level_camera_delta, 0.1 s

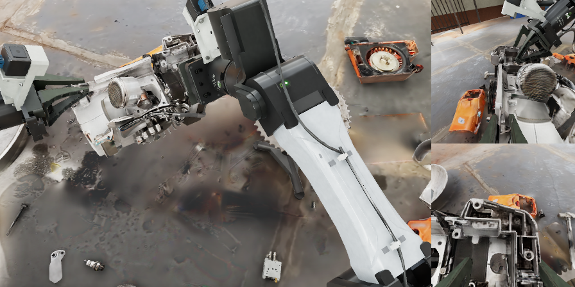R -24 481 400, -42 63 66, 85 3 52, 67. L -213 461 340, 84 22 49, 48 13 -87, 14. Camera 800, 0 88 47, 100 0 0

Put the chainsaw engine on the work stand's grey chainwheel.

R508497500500502500460 L508499502499501499486
